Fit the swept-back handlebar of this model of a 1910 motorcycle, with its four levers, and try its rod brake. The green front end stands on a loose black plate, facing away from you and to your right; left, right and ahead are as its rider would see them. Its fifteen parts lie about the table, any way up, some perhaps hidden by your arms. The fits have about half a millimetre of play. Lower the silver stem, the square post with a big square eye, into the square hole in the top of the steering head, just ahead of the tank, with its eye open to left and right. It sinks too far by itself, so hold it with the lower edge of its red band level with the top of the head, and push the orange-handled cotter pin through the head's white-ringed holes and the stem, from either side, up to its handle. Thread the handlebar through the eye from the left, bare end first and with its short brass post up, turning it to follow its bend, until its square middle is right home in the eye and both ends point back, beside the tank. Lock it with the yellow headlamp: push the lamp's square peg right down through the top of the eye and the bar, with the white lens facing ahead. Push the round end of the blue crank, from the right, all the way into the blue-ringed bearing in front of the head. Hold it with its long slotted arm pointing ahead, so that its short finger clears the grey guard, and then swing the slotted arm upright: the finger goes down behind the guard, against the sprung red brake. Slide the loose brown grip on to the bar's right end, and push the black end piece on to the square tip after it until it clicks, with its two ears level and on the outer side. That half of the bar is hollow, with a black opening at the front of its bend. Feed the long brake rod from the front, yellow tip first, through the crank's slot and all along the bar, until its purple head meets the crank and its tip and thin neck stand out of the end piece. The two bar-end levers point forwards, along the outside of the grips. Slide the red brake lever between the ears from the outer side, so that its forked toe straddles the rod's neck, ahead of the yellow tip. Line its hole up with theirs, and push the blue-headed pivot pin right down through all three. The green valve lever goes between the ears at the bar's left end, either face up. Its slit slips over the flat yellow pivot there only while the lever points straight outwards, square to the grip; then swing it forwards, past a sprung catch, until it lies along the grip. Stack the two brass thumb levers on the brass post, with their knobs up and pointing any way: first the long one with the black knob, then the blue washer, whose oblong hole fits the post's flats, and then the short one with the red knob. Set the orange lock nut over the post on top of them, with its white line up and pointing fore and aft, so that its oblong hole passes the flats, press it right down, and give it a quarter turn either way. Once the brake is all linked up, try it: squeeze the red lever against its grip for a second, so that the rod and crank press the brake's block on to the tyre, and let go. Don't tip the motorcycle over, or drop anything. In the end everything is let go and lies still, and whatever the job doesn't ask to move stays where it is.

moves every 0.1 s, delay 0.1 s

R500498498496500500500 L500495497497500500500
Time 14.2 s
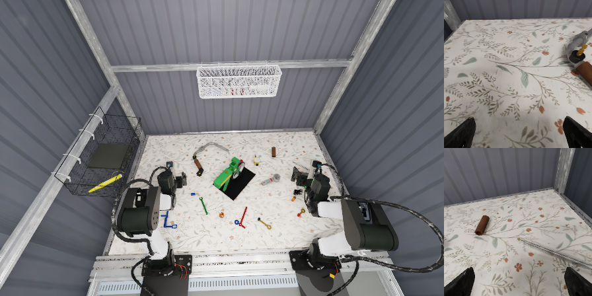C551 R600700378510529595599510487094 L434717381489546588599505509093

R500496495493500501500 L501491493493500499500
R499484497493500501500 L502478495493500498500
R498471502495500501500 L504465500495500498500
R491472507491498502500 L510467504493500496500
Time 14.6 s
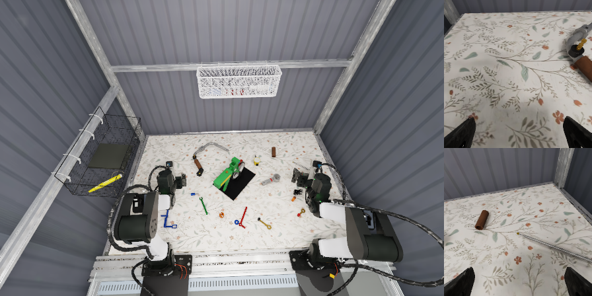C551 R600697376509534593599510486094 L434712379490551586599505509093

R485482508486497503500 L516477502488501495500
R479491505481496504500 L522485498484502494500
R477496501478496504500 L524486493482502494500
R477495495477496504500 L524483487482501494500
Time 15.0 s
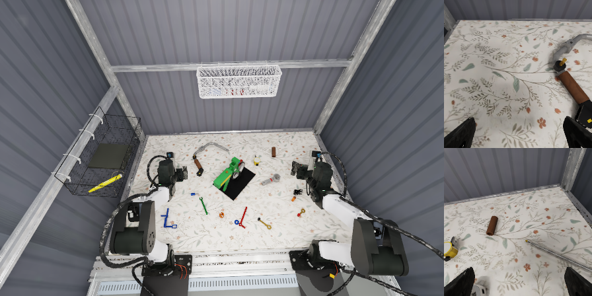C551 R594690380504546589599510491094 L440704381494559580600502506093

R477493491477496503500 L524479483482501494500
R477492484477497503500 L522477477481500495500
R477492479476497502500 L521476473481500496500
R478491473475497501500 L520474466481500496500
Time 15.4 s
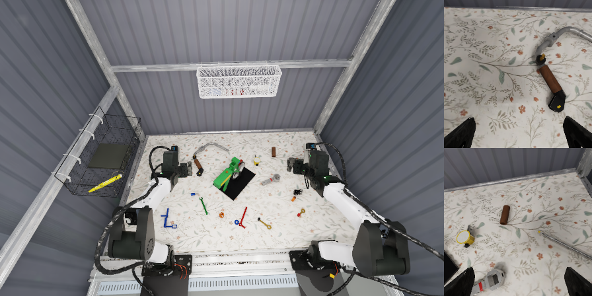C551 R586685379497561579599511495094 L448696378499571570600498503093

R480490469475497500500 L518473461481500497500
R488497474480499500500 L511481468485499498500
R490497470481499499500 L509481466485499498500
R491495466480499498500 L509481462485499499500
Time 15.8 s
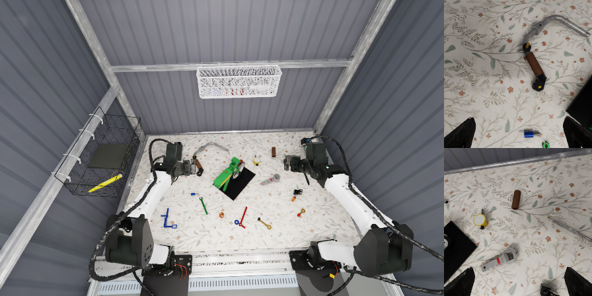C551 R581680373494574567599511497094 L453689371502580560600496502093

R491491471483499499500 L509480466487499499500
R491483468484498498500 L509472462488499499500
R491482462482498498500 L508468457487499499500
R490479457481497497500 L507466453487499500500
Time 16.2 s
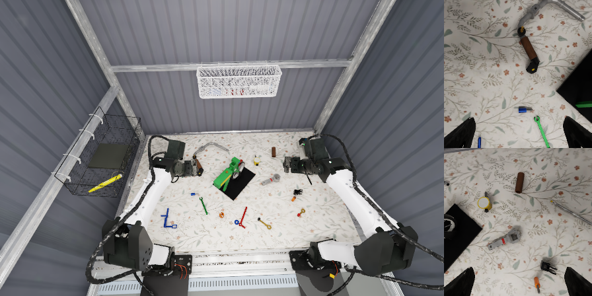C551 R577675366493582556600509499094 L457681362503586551600495502093

R492478455482497497500 L506467450487500500500
R497482455483498496500 L502473451488499501500
R499486457483499496500 L499477453488499501500
R500488464486499496500 L499481461490499501500
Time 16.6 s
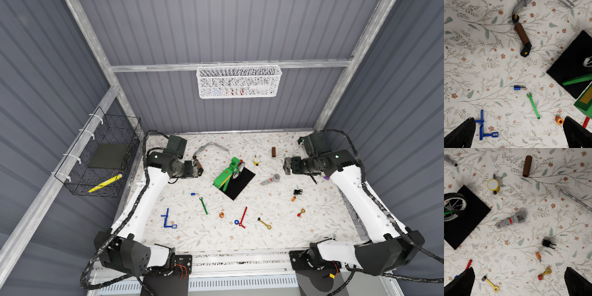C551 R574666356492588546600507503094 L460671351504590544600495500093

R500489471489500497500 L498482468492499501500
R502494479492500497500 L498488477495499501500
R503498486494501498500 L498493483496499501500
R503500490496501498500 L497497488497499501500
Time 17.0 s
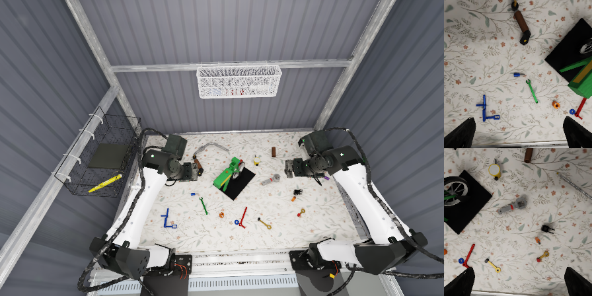C551 R573664351493591540600506504094 L460667346504592539600495500093

R502499493497501499500 L498496491
R502499494 L498495493
R502498495 L498495494
R501498496 L498496495
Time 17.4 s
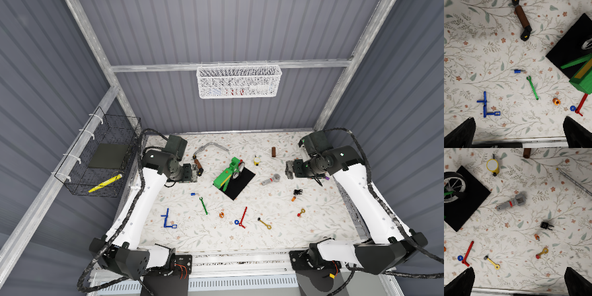C551 R574664350494592538600505503094 L460667344504593538600496501093

R501498498 L499497496
L499498498
hold
hold
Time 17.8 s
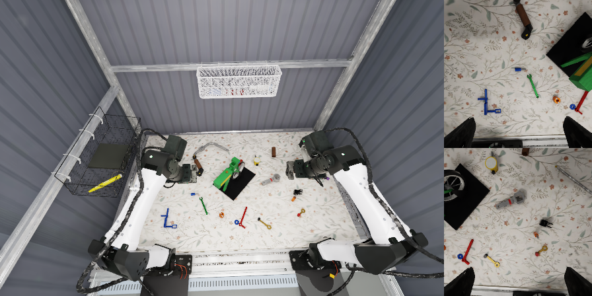C551 R574664349494593537600505503094 L459666343503593537600496501093

hold
hold
R502511504497502500460
R505523507494504500460
R509536507490507500460
